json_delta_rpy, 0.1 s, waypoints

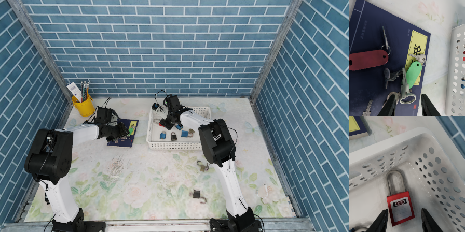R 531 -19 45, 50 38 -78, 80 -56 24, 50. L 444 191 46, 48 -35 -80, 12 -88 46, 36. Camera -130 -51 868, 64 -2 -77, -1 -100 1

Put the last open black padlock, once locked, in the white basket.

{"right": {"position": {"x": 0.4, "y": -2.7, "z": -16.8}, "rotation": {"roll": -0.3, "pitch": 1.5, "yaw": -0.9}, "grip": 0.55}, "left": {"position": {"x": 6.3, "y": -3.5, "z": -1.2}, "rotation": {"roll": 0.6, "pitch": -0.3, "yaw": 0.4}, "grip": 0.40}}
